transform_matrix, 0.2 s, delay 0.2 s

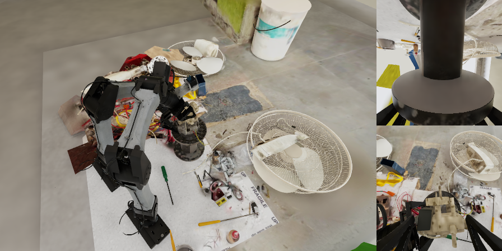R 356 4 305, 63 -17 -76, -22 -98 3, 95. L 348 28 185, 13 -93 -33, 99 14 -1, 95. Camera -5 -392 893, 41 44 -80, 73 -68 0
right matrix: 0.743 -0.218 0.633 0.356 -0.143 -0.975 -0.167 0.004 0.654 0.033 -0.756 0.305; gripper: 0.095
left matrix: -0.059 0.990 0.129 0.348 0.327 0.141 -0.934 0.028 -0.943 -0.013 -0.332 0.185; gripper: 0.095

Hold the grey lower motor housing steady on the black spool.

right matrix: 0.738 -0.200 0.645 0.362 -0.146 -0.980 -0.137 0.001 0.659 0.007 -0.752 0.297
left matrix: -0.061 0.989 0.132 0.348 0.309 0.144 -0.940 0.014 -0.949 -0.016 -0.315 0.189
